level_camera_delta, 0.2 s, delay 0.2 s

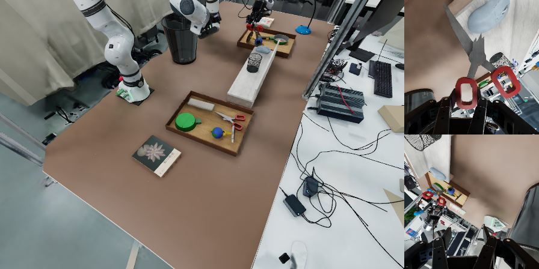R 67 538 1203, 40 55 73, -87 48 11, 62. L 341 643 1397, -40 59 -70, 59 -43 -69, 40. Camera 866, -1 82 57, 100 1 0

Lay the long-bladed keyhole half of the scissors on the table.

R539503480530513513499 L451486461487495515461
